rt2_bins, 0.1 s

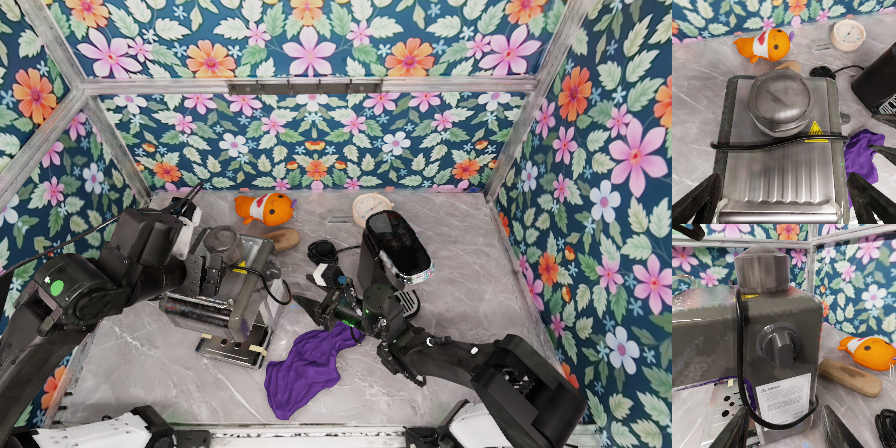R 265 4 217, 49 87 -7, 87 -50 -3, 48. L 244 183 352, 66 -15 -74, -22 -98 0, 91. Camera -114 -62 904, 63 0 -78, -1 -100 -1

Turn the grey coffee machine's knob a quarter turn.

0 128 128 128 128 128 128 121 128 128 128 128 128 128 0
